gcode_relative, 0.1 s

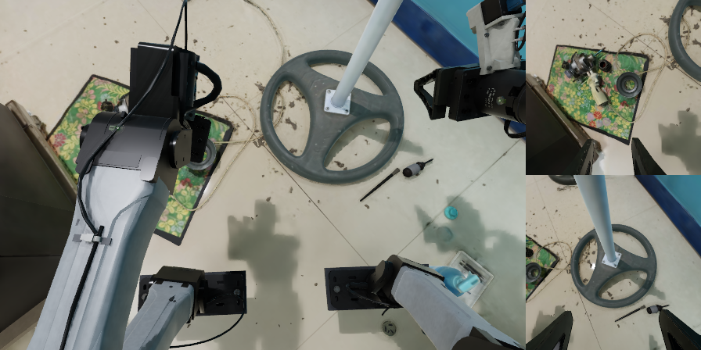R 311 -240 424, 63 18 -75, 19 -98 -7, 80. L 274 187 360, 47 18 -86, -17 -94 -29, 37. Camera 52 53 846, 27 -2 -96, -4 -100 1

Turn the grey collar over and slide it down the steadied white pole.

T1 G91 G1 X4.0 Y-0.1 Z-3.1 A0.7 B-1.6 C1.2 S79.8
T2 G91 G1 X0.5 Y-2.1 Z-8.7 A1.7 B-0.3 C-0.4 S35.9
